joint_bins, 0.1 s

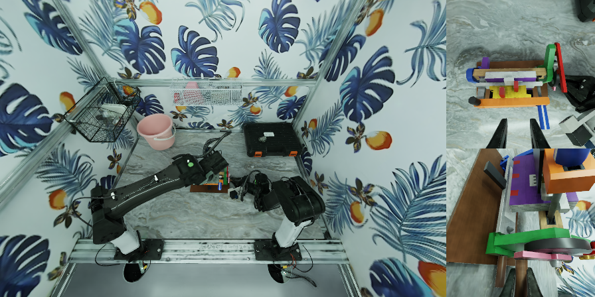R joints 14 103 20 60 -37 -81, 322 -118 59, 55 77 -32, 50 0 87, 12. L joints -51 101 97 -64 -23 -50, 274 -1 209, 51 -7 -86, -5 -100 5, 25. Camera -56 -61 808, 63 0 -78, 0 -100 0

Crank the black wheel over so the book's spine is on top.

128 125 127 126 128 128 0 133 116 114 134 131 134 71
